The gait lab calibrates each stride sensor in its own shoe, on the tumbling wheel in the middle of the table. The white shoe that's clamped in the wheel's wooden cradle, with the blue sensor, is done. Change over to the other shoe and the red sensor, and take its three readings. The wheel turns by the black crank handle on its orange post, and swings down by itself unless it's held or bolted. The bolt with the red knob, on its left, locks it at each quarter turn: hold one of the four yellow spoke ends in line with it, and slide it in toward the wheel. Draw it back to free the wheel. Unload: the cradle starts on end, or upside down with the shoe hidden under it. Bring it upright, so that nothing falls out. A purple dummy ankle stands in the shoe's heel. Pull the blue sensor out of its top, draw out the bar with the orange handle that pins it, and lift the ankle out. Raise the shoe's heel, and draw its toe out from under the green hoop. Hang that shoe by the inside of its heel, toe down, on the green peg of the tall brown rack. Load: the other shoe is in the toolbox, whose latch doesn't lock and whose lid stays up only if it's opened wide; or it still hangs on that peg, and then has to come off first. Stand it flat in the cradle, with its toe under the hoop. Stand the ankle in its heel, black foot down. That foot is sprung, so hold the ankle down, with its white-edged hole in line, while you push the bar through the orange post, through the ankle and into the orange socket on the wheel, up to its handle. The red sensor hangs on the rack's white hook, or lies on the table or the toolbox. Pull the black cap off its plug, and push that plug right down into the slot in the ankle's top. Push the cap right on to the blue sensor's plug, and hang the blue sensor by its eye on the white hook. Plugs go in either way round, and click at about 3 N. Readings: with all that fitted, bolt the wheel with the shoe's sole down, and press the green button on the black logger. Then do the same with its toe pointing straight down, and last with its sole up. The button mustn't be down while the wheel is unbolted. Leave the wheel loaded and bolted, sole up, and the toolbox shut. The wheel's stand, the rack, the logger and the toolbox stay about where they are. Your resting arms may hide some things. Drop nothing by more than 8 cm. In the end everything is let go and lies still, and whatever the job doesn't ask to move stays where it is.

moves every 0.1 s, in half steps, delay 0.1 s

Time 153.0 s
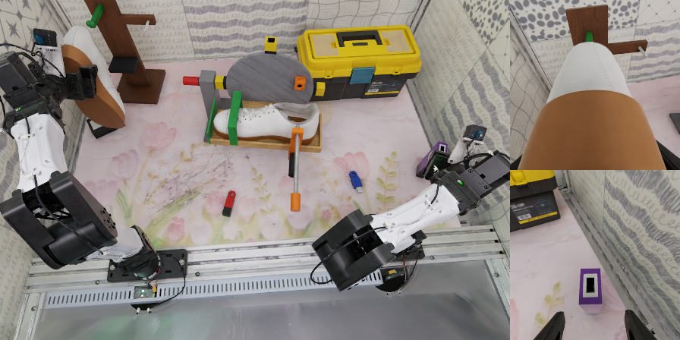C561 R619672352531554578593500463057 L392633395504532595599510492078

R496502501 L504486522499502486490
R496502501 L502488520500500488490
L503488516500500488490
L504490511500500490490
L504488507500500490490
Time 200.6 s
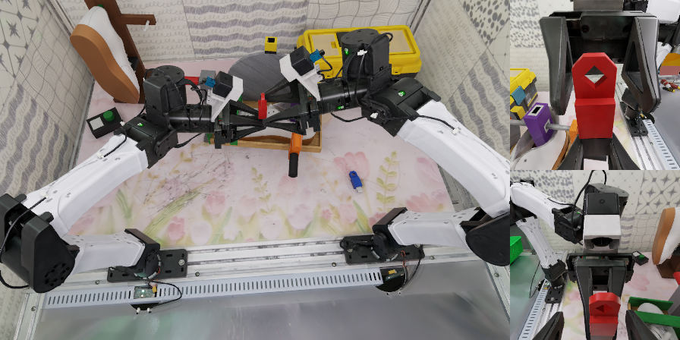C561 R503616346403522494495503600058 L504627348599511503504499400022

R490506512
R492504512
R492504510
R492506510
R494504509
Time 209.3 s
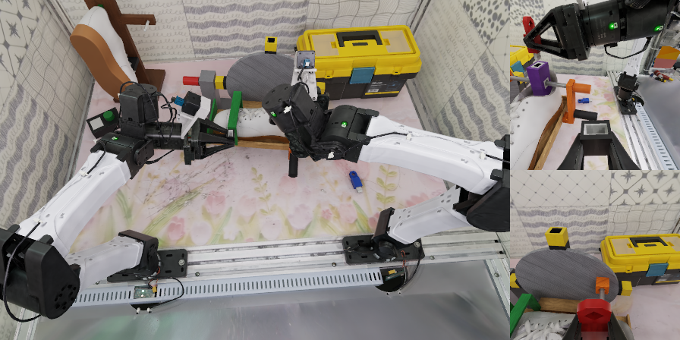C561 R523628374503528596600499497022 L488638344599515503505491400022

R515488501506510501490
R515488501506510501490
R515488501506510501490
R515488501504508501490
R510490500504506499490
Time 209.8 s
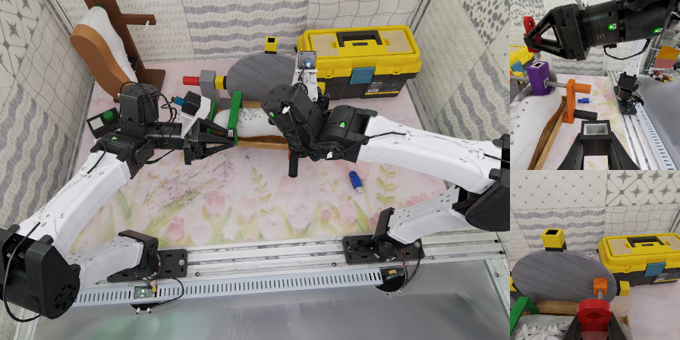C561 R524628374506527596600500494022 L488638344599515503505491401022

R508492500
R504492499
R502494500
R500496500
hold
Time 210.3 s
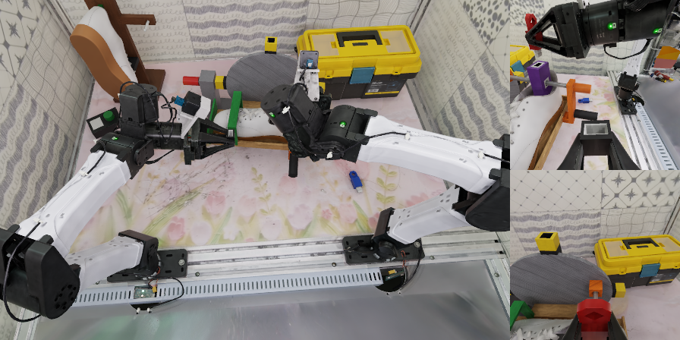C561 R526627374508526596600499492022 L488638344599515504505491401022

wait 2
R498504500
R498510502498500498490
R497516505497502495490
R497520505496502493490
R495522505496502493490
R497522505496502493490
R501516504
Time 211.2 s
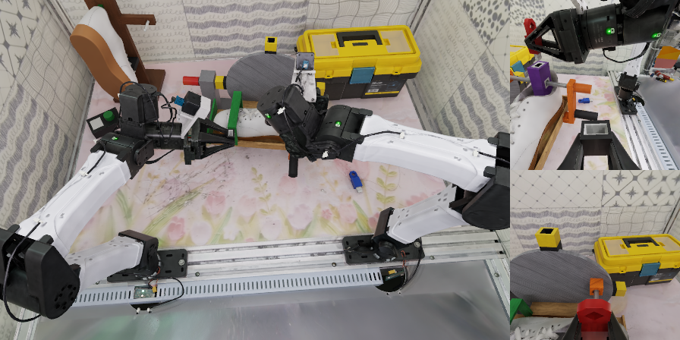C561 R525629374509527596600496492022 L488638344599515504505491401022

R501512504
R503514504
R500518502499500494490
R500524502496500493490
R500528502496500493490
R500528502496500493490
R500528502496500493490
R500526502496500493490
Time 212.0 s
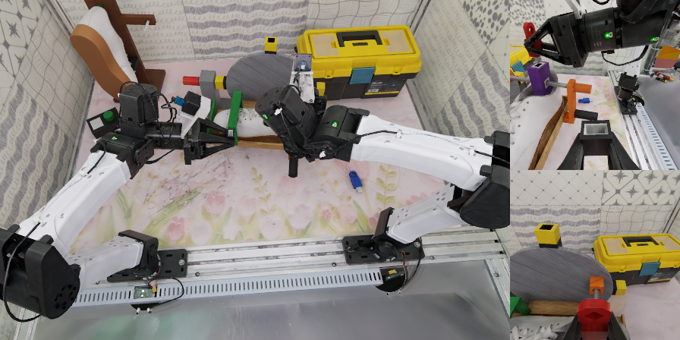C561 R524630375510527596599495491022 L488638344599515504505491401022

R500526502496500493490
R500524502496500493490
R502524502496500493490
R500520502499500494490
R500512500
R500510500
R502508500
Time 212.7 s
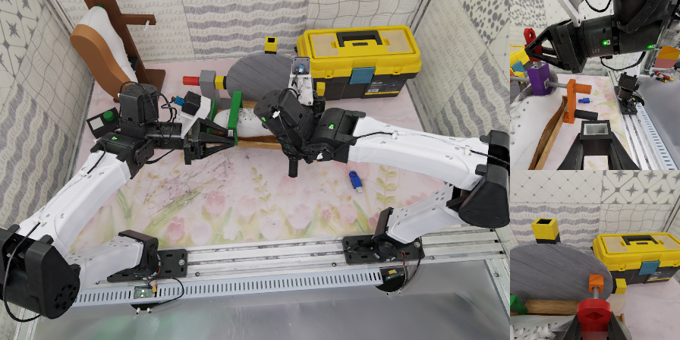C561 R524632375511527596599494491022 L488638344599515504505491401022

R502508500
R500508500
R500508498
R500508498
R500508498
R500506498
R500506498
R500506498
R500506498
R500506498
R500506498
R500506500
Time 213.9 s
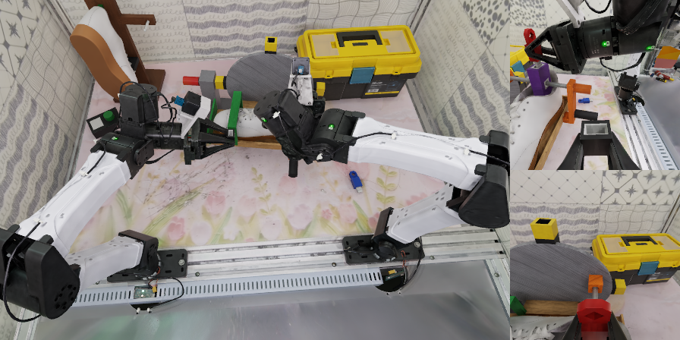C561 R525632375511527596599493490022 L488638344599515504505491401022

R500506500
R500504500
R500504500
R500500500
R500496500500500500490
R500496502
hold
R498504502500500498490
R498508502499500496490
R498508502
R498508502
